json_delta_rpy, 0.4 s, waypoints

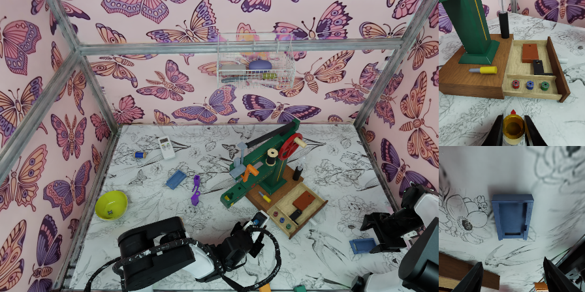R 173 -387 69, -1 26 -97, -100 -7 0, 64. L 220 -52 72, 69 -63 -36, -69 -72 -6, 23. Camera -108 70 880, 64 1 -77, 0 -100 -2

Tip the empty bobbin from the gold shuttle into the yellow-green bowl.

{"right": {"position": {"x": 0.2, "y": 0.1, "z": 0.6}, "rotation": {"roll": -0.2, "pitch": 0.2, "yaw": 0.1}, "grip": 0.70}, "left": {"position": {"x": -6.0, "y": -30.0, "z": -14.0}, "rotation": {"roll": -4.5, "pitch": -0.3, "yaw": -6.1}, "grip": 0.13}}
